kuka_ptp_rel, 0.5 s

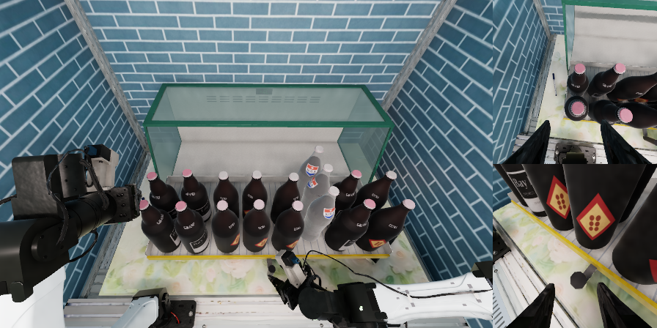R joints 91 55 19 -5 34 35, 94 -42 113, 57 62 -54, 68 -72 -12, 51. L joints 6 60 103 -90 0 0, 187 327 394, 70 8 -71, 11 -99 0, 60. Camera -61 61 798, 65 -2 -76, -1 -100 1

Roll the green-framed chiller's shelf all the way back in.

R: PTP_REL {A1 -1.52, A2 13.96, A3 5.04, A4 -1.41, A5 0.49, A6 0.47}
R: GRIP(6.1)
L: PTP_REL {A1 0.00, A2 0.00, A3 -0.05, A4 0.31, A5 0.00, A6 0.03}
L: GRIP(60.1)
